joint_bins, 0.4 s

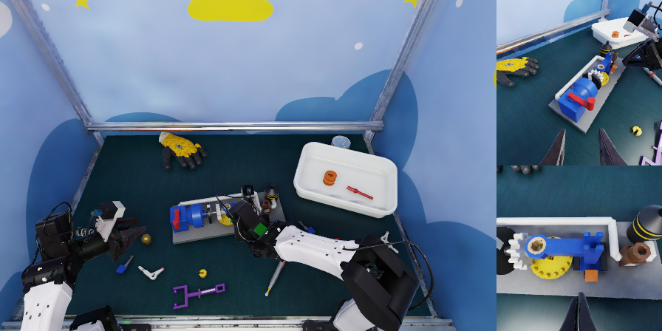R joints 49 89 51 -13 24 30, 304 -59 97, 68 17 -71, 19 -98 -5, 0. L joints 18 42 32 -32 56 36, 233 235 198, 65 -66 -38, -71 -70 -1, 32. Camera -125 -58 883, 64 -1 -77, -1 -100 0

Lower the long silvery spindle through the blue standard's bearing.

129 121 132 104 122 81 0 128 128 128 128 128 128 87
